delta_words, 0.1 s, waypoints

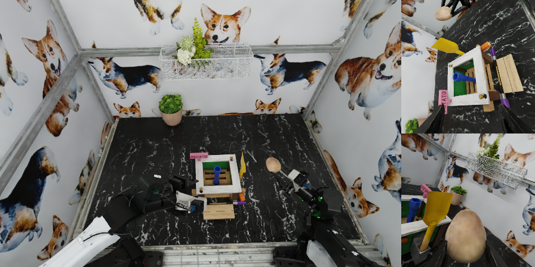R 274 670 391, -68 -12 72, 69 -42 59, 44. L -29 642 291, 73 54 43, -5 67 -74, 66. Camera 891, -1 76 64, 100 1 0

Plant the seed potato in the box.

R left 33 down 6 near 20 ccw 9 tipright 2 close 44 L up 1 tipaway 1 cw 1
